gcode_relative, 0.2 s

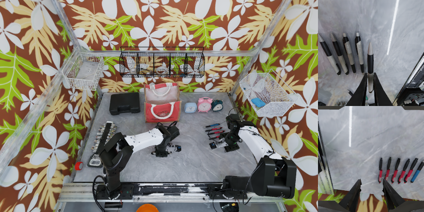R 217 -325 98, 0 0 -100, 98 22 0, 49. L 198 52 58, -1 3 -100, -100 2 1, 10. Camera -105 63 901, 62 0 -78, 0 -100 0

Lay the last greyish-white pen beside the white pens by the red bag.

T1 G91 G1 X-0.4 Y0.1 Z0.2 A0.0 B0.0 C0.0 S49.9
T2 G91 G1 X0.5 Y-0.4 Z-11.1 A0.1 B0.1 C0.0 S0.0
